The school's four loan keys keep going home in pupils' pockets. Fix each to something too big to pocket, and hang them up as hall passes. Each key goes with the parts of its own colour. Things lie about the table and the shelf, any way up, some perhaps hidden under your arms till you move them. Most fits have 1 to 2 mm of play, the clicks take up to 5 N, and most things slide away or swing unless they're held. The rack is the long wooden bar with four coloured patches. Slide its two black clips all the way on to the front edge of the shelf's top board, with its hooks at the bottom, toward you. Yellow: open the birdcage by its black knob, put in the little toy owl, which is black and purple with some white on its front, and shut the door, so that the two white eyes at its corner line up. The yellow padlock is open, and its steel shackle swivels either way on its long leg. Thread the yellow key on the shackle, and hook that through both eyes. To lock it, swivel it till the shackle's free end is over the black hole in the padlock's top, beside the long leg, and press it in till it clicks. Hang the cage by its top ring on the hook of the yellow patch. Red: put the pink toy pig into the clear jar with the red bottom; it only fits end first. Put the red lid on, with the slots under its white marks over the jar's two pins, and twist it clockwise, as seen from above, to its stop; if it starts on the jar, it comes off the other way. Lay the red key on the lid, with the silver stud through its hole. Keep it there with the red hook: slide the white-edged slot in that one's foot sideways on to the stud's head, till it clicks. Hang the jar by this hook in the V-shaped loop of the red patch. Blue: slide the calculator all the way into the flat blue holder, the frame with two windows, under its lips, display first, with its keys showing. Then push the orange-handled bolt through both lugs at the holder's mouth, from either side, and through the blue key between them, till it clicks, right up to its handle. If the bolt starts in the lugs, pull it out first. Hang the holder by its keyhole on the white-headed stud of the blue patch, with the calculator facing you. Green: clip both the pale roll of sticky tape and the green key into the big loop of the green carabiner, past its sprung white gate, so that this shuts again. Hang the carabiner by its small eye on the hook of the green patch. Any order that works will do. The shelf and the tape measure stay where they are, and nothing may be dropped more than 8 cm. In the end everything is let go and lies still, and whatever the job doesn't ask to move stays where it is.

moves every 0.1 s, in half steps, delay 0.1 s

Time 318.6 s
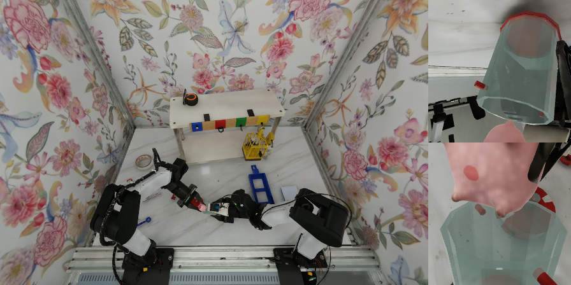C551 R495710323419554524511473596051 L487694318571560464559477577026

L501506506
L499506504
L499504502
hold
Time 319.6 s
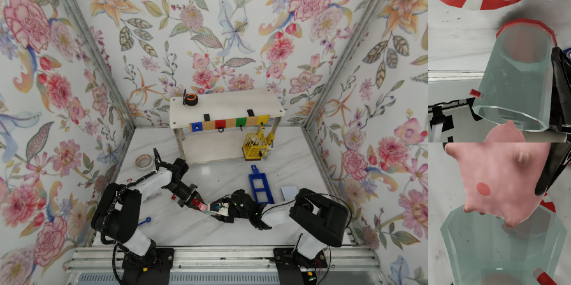C551 R495710323419554524511473596051 L487695319571560464559476577026

L506512502
L506510502
L503506502
hold
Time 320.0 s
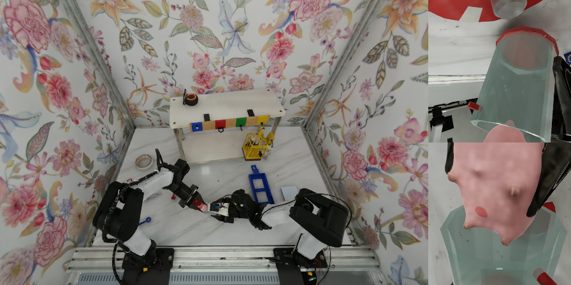C551 R495710323419554524511473596051 L488697319571561464559476577026

hold
hold
L502500501500502500532
L500500500500502500532
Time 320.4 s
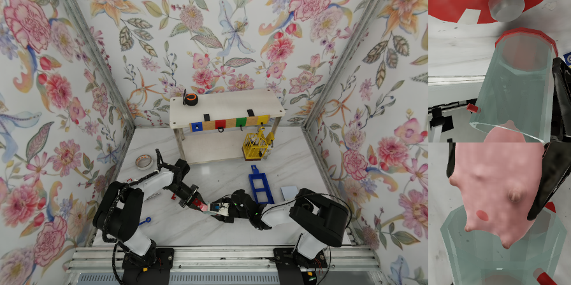C551 R495710323419554524511473596051 L488697319571561465559476577032

L500500500500502500519
hold
hold
hold
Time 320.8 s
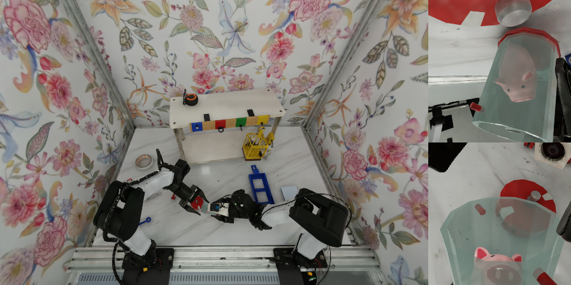C551 R495710324420554525511473596051 L488697319571561464559477577057

hold
hold
hold
hold
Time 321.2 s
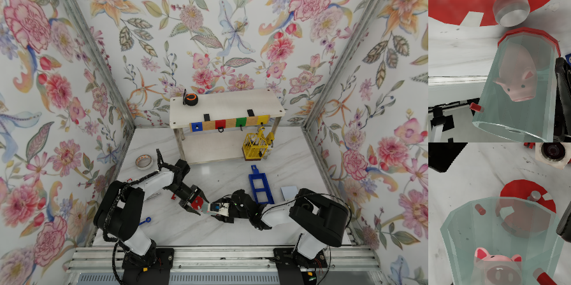C551 R495710324420554525511473596051 L488697319571561464559477577057

L497496493497502501500
L493496486494504501500
L483484493496502502500
L473472504500500500500
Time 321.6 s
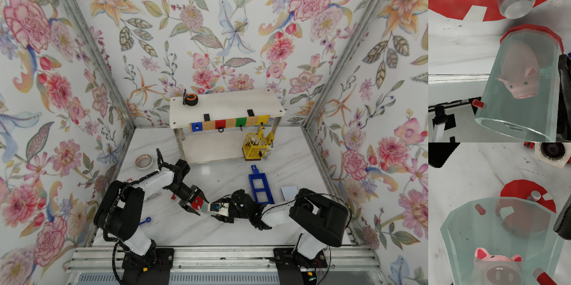C551 R495710324420554525511473596051 L488697317570560462561478576057

L466460516
L461456519503496499500
L470468509
L482484495
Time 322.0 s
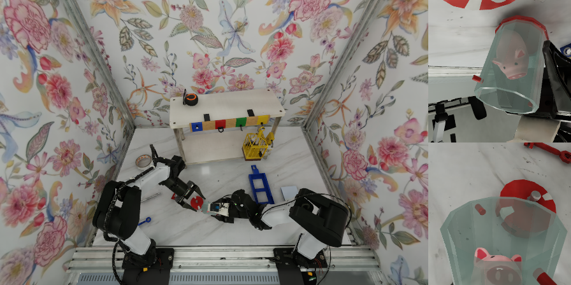C551 R495710324420554525511473596051 L484692321571561464560476577057

L491494489
L493496493
L493496496
L495496497
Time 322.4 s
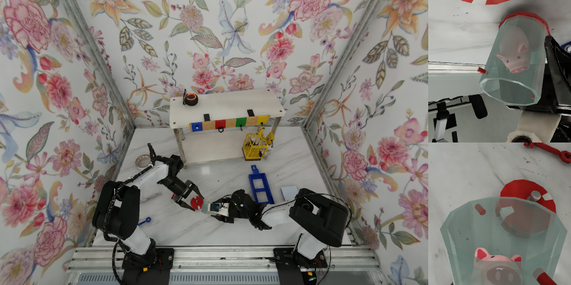C551 R495710324420554525511473596051 L483691321571560463560476576057

L497496498
L497496498
L498496499
hold
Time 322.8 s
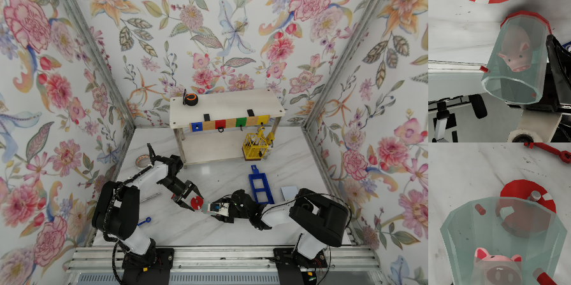C551 R495710324420554525511473596051 L482690320571561463560477576057

hold
hold
hold
R499486483489508505490 L498492506507512507532
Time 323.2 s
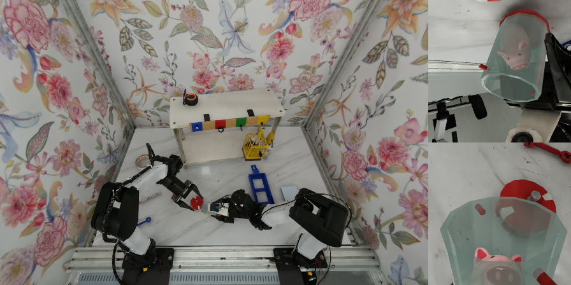C551 R495710324420554524511473596051 L482690320571561464560476576057

R500474464477514506490 L496484514514524514532
R498454446472516513490 L497476522519534518517
R502448439470518513490 L496482524521538519500
R509466451473518508490 L493494510512534518500
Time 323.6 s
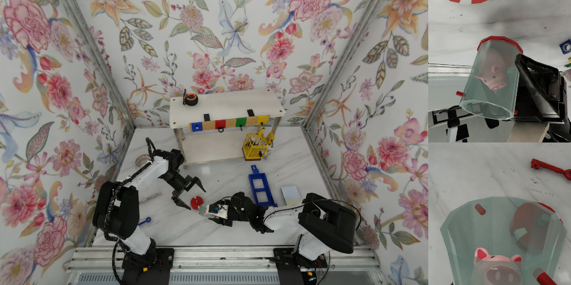C551 R492703317416550522513480597051 L482686324564567463568473569089

R517496475478516500490 L490498508513536520500
R522518496484516492490 L491496511515540524500
R523528506488514489490 L492502519519544525500
R520524506492510490490 L491508521521546526500
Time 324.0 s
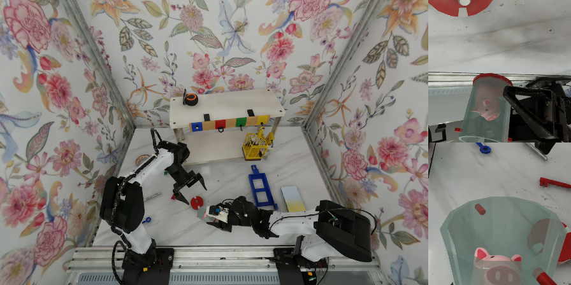C551 R492698312414547520517489598051 L481684327551576460581474553089

R518518505496510492490 L485524519520546528500
R516516506497508493490 L484534521521546530500
R514512504498508496490 L485546523522548529500
R508508503 L487554527523548530500
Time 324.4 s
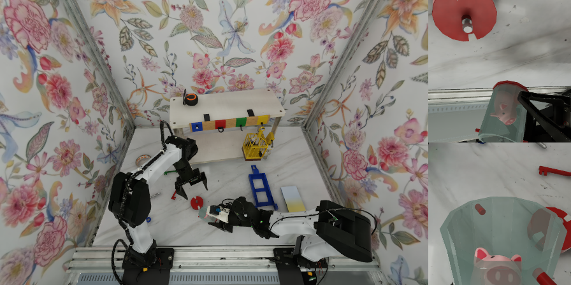C551 R493700312416550521519491598051 L480686330532586460593480532089

R503502502 L487560530523546527500
L491558532523542523500
L493552536523536520500
L496540531518524512500
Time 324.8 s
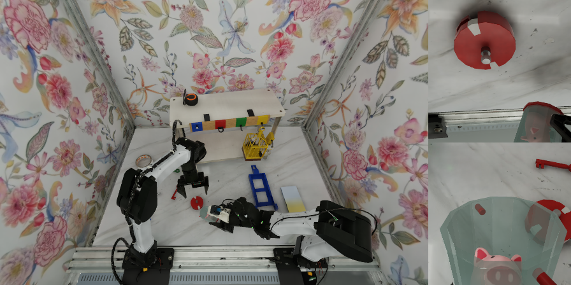C551 R494701313417551523521491597051 L478692331513592463599490511089

L498538525514520512500
L499536523512518511500
L499538519509520511500
L500540514508518510500
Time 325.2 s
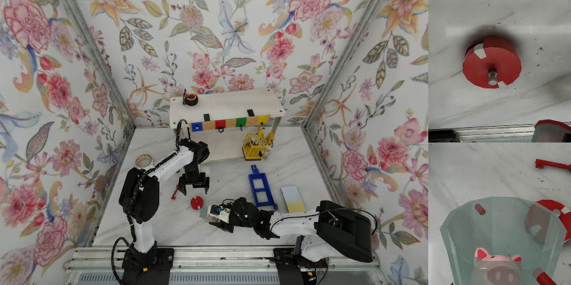C551 R494701313417551523521491597051 L478695334506595469600494501089

L500540514508518510500
L498540513508518510500
L500538514508516510500
L499534512504512508500
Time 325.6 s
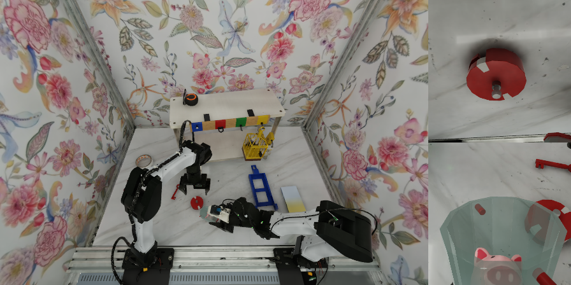C551 R494701313417551523521491597051 L478698335501596472600497494089

L501528510503508507500
L500524507501506506500
L501522506501506506500
L502522504499506504500
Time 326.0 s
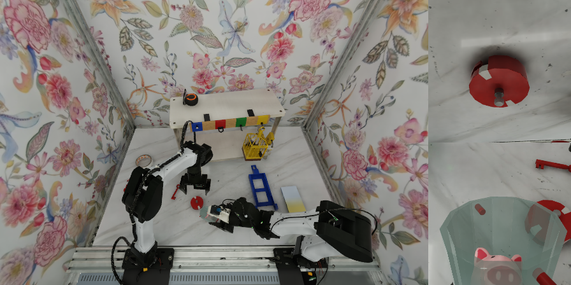C551 R494701313417551523521491597051 L477699336499596473600499492089

L502522504499506504500
L502518504
L501512503
L499504502
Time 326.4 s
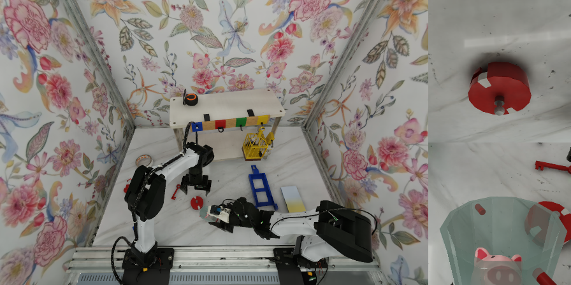C551 R494701313417551523521491597051 L478701336497596473600500490089

hold
hold
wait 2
L504520501504500498500
L509540501506500494500
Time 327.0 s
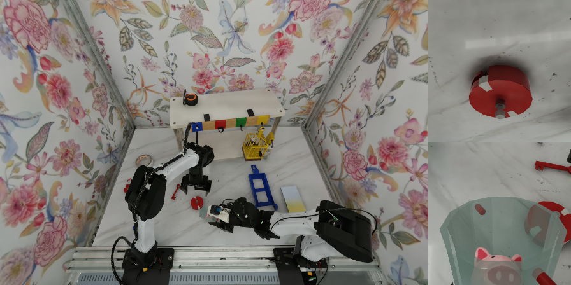C551 R494701313417550523521491597051 L478702337497596473599501489089

L509536501506498494500
L509532501506498494500
L509528501505498496500
L506528494
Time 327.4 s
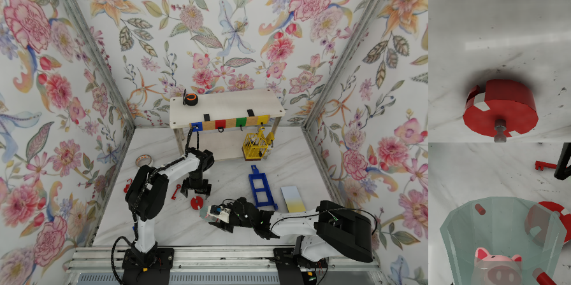C551 R494701313417550523521491597051 L477708335496596474599501489089

L505518496
L506516499
L504514501502496497500
L504514498
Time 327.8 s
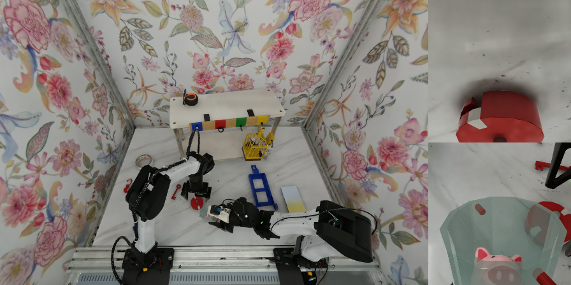C551 R494701313417550523521491597051 L477712334496596474599500488089

L503514495499496497500
L503514495
L503514495498498499500
L505512496
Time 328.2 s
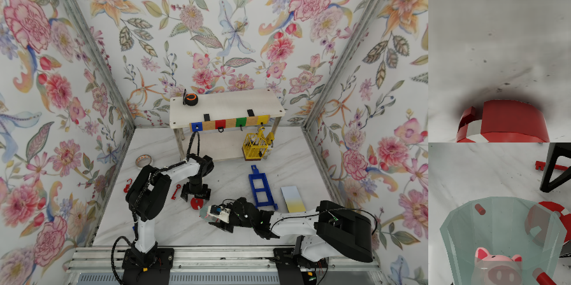C551 R494701313417550523521491597051 L476715333496596474599501488089

L507508497
L504506498
L504502498
L504502498
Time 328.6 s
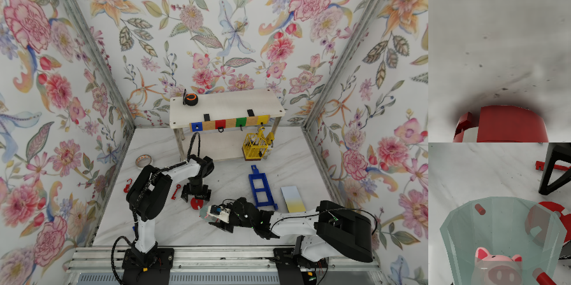C551 R494701313417550523521491597051 L477716332496596474599500487089

L504502498
L504502498
hold
L501500498498496499460
L501500498500496500460
L501500498500498500460
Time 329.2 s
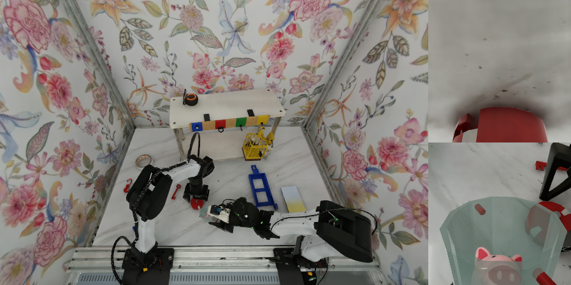C551 R494701313417550523521491597051 L477716332496596474599500488066

L500500500500498500460
L500500500500500500460
L500500500500500500460
hold
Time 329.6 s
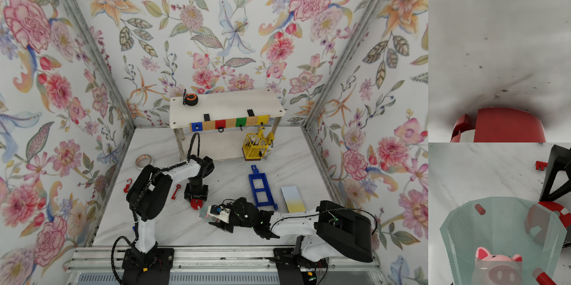C551 R494701313417550523521491597051 L477716332497596473599501489061

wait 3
L496474488493496503490
L495446475488490504490
R494482508506502506490 L496414473486474500490
R486464517512502515490 L502384482490458493490
R475464534518508519490 L502358497498440484490
R468468548522512522490 L497342505503424478490
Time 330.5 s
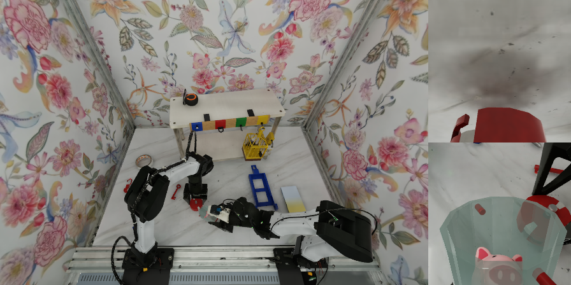C551 R493699313415548524521490597051 L477708329500594467600500501061

R465480561524516521490 L492348512505414474490
R464486569526518519490 L493362514504412472490
R461478573527520520490 L492390512504416472490
R456470577528520523490 L491410511504420472490
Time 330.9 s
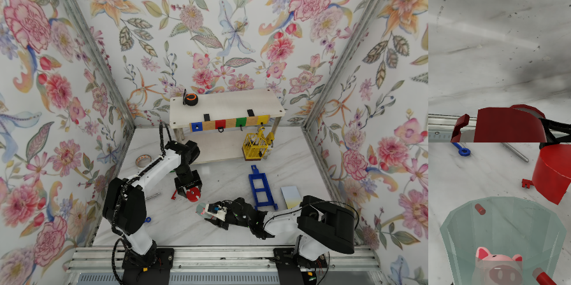C551 R489701318414541530525484595051 L475688332524594476591487540061

R455468578528520523490 L491434506502428475490
R458474578526520522490 L492458504501436477490
R461480577524520521490 L494476506500442478490
R460482574524520521490 L495482511503446478490
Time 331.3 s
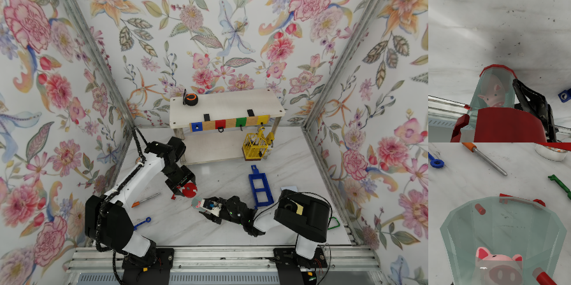C551 R483702326413532538532477592051 L473680332539591488569479569061

R473478559521516516490 L496484509506450480490
R484472542516514513490 L499486509509454482490
R495470530512510511490 L518498502510470485490
R495474526509510508490 L534508499508482488490
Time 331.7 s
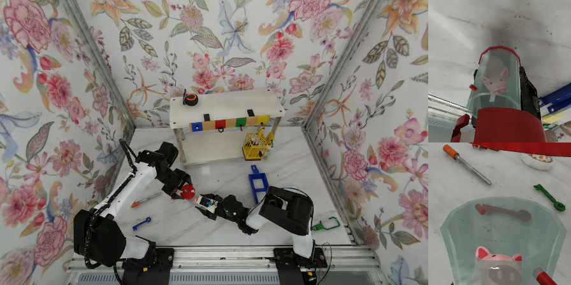C551 R479702331414526543537473589051 L471681330546589497549478584061

R496480524507508507490 L534504506508492491490
R496484524506508506490 L526494512508496491490
R497488519504506505490 L514484519510496492490
R501496513 L509482516510496492490
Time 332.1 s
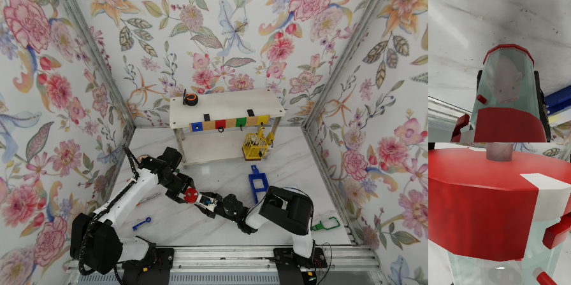C551 R479699333414522546540472587051 L474684328547588498545478586061

R501502506 L507484512509498494490
L505484511509498494490
L504484508508500496490
L504486505506500494490
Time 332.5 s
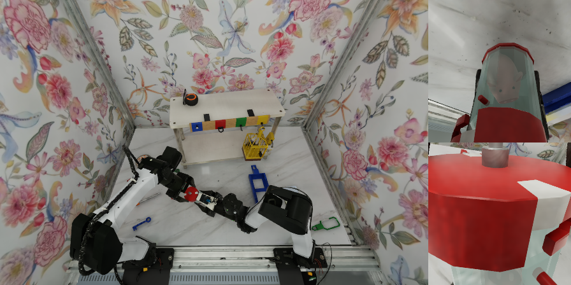C551 R479699334414521548541472587051 L475684329548588500544476586061

L502490504
L502494504
L501498503
hold
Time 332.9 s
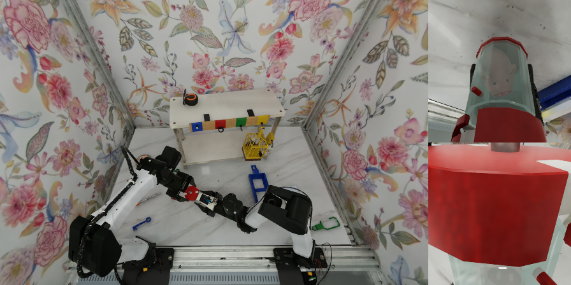C551 R479699334414521548541472587051 L475682329550587502544473586061

hold
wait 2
L498496499492506490490
L495494497481512478490
L493496500478514476490
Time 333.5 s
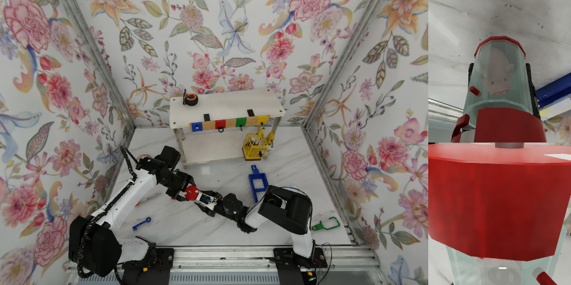C551 R479699334415521548541471587051 L475682330552585501542473586061

L497498501478514478490
L503496499482514481490
L503492495487512484490
L503492495491510489490
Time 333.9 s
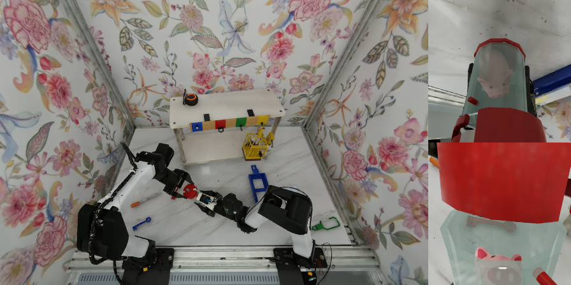C551 R479699334415521548541471587051 L473682332561579491542477587061

L504494491493508493490
L506494492493506496490
L504498493492504497490
L503498495494502498490
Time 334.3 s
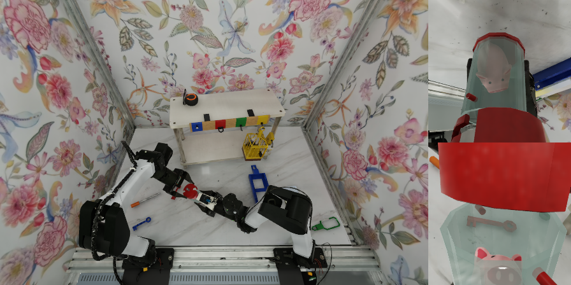C551 R479699334415521548541471587051 L473682332563577489544476587061

L503500495
L501500496
hold
hold
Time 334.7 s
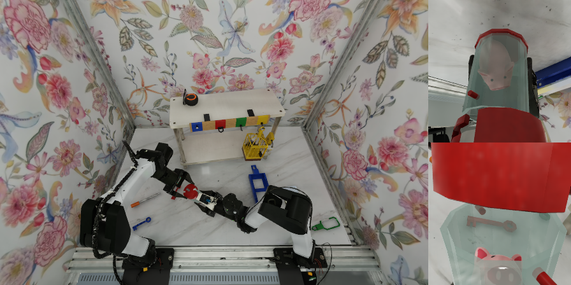C551 R479699334415521548541471587051 L474682331563576487544478587061

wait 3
L502504504
L503510507502500501490
L504514508
L504518508502500504490
